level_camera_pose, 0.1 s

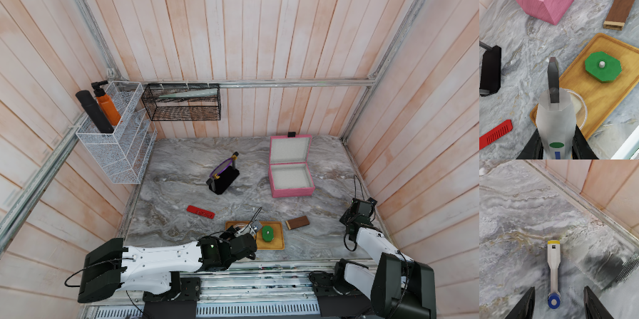R 490 850 355, 50 74 45, 70 -4 -71, 48. L 5 778 276, 31 69 65, 65 35 -68, 26. Camera 895, -1 78 63, 100 1 0
R623712339550574545570496429048 L501695319531569565565535432026

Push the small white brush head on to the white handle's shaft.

R622711341548571551572500431047 L511685323534551579582525449000
